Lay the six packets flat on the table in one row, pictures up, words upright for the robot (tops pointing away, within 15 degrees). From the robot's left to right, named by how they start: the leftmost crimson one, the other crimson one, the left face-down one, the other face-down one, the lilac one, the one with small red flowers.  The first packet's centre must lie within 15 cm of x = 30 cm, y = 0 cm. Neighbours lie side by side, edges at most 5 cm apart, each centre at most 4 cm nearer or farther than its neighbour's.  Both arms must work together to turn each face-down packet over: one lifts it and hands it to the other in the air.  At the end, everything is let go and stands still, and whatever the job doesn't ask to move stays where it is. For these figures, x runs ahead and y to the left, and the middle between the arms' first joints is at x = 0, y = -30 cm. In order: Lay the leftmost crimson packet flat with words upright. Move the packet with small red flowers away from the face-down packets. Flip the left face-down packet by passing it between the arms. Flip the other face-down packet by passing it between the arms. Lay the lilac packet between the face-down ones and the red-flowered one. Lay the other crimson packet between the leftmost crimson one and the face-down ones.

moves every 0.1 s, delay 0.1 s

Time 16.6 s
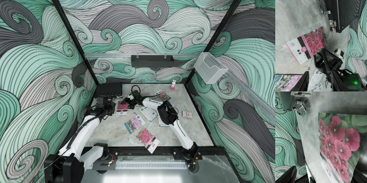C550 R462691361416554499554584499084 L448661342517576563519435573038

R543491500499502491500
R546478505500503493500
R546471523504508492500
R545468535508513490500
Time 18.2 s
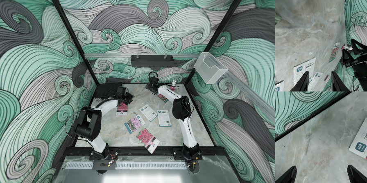C550 R537679408500576565587532462084 L490671370557566549543426551038

R608532518511536465500 L589506519517529487500
R609527511511537464500 L583506513516528487500
R598526501510534466500 L562499507514521489500
R586527496509531469500 L545492505512516491500
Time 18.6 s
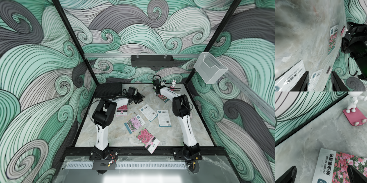C550 R566687414543564564577511437084 L515681374574557536547418532038

R560531493506522477500 L526485504510509493500
R538533494505516484500 L517482505508506494500
R521530495503510490500 L512484505506504495500
R514527496502507493500 L511487504505503496500
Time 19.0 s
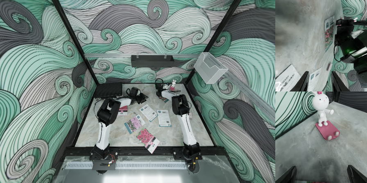C550 R583695413566550556565500424084 L521681375579551532546414524038

R510522495501505495500 L510488504504503497500
R509520494500504495500 L509489503504502497500
R508518494499504496500 L508491502503502498500
R508517494499504496500 L506496500
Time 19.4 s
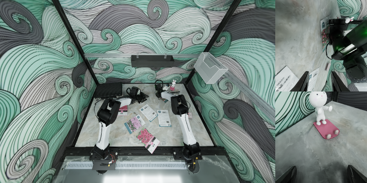C550 R583698413567548556564500423084 L522679376581549532544413521038

R508517494498504496500 L504498500
R508516494498504496500
R508516494498504496500
R508516494499504496500
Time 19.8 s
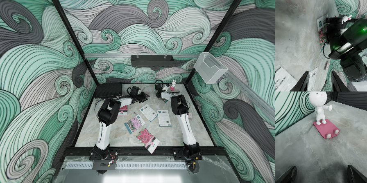C550 R584698413568548556564500423084 L524678376582548532544412519038

R507513495499503496500
R504512495498502498500
R503512495497501499500
R501512496496500500500
